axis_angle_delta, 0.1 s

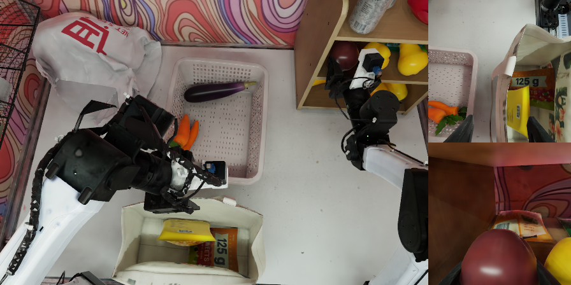R 559 -257 211, 98 18 5, 18 -98 -3, 62. L 197 83 290, 1 -57 -83, -100 1 -2, 53. Camera 32 44 905, 39 1 -92, 4 -100 1

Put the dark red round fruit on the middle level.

right rotation: -0.99 -0.16 -0.05 0.1; gripper: 5.7
left position: -1.3 0.0 -0.1; rotation: -0.16 0.47 -0.87 2.3; gripper: 5.4
